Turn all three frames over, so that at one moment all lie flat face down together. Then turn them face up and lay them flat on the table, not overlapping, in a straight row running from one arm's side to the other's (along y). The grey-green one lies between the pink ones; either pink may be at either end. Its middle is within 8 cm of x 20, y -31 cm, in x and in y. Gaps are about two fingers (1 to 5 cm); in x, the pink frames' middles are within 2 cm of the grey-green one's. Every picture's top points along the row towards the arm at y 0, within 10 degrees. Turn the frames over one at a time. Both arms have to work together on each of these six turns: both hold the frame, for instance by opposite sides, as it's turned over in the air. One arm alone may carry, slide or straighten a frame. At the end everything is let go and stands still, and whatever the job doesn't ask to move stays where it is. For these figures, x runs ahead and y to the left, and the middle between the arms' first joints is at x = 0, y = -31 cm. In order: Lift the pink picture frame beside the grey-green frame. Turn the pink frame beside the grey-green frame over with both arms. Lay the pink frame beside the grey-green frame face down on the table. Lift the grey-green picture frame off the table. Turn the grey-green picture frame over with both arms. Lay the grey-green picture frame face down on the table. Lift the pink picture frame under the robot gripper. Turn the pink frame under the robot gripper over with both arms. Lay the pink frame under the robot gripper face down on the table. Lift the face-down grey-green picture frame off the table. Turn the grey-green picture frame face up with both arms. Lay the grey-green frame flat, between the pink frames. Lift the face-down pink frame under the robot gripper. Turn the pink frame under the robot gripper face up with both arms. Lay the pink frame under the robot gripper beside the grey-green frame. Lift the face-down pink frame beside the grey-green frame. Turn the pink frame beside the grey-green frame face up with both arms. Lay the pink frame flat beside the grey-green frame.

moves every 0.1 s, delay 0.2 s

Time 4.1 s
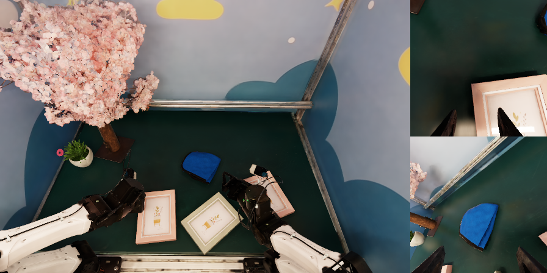C550 R523685354467530590573569503085 L436700341504581558600495499049

R498491495502511512500 L495504486495490504500
R498491495502510512500 L494505490496492504500
R494492493502507511500 L496506492497493504500
R495493495502506510500 L498504493497495503500
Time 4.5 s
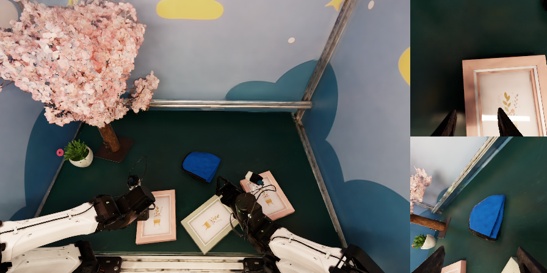C550 R517685349469527591563577498085 L439702333500587550600497505049

R497493496502506508500 L499502495498496503500
R498494497502506507500 L499500496499497502500
R498493497502505507500 L500501496498497502500
R498494497502505507500 L499502496498497502500
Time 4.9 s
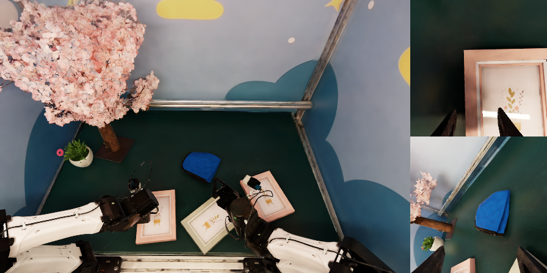C550 R515684347469525592558581497085 L440705331498588547600499508049

R497494497502504507500 L500502495497497503500
R499495498502503505500 L500500496498498502500
R501495500501503503500 L499499497
R503496500501503502500 L497498498
